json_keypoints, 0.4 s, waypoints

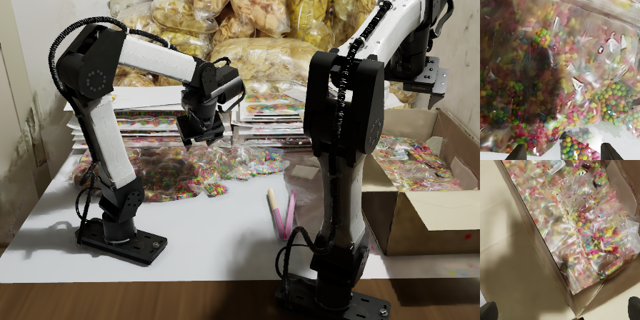R 275 -277 319, 48 -2 -88, -2 -100 2, 94. L 286 191 124, 38 34 -86, 72 -69 5, 53. Camera -629 -319 642, 81 35 -48, 40 -92 0
{"right": {"points": [216.8, -274.7, 423.7, 275.8, -220.4, 317.8, 273.7, -334.3, 319.5]}, "left": {"points": [240.4, 150.0, 227.8, 312.0, 165.4, 126.0, 259.6, 215.7, 122.8]}}

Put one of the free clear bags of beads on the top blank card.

{"right": {"points": [216.8, -274.7, 423.8, 275.7, -220.4, 317.9, 273.6, -334.3, 319.6]}, "left": {"points": [226.6, 62.0, 172.2, 294.8, 89.3, 70.4, 235.2, 132.8, 68.9]}}
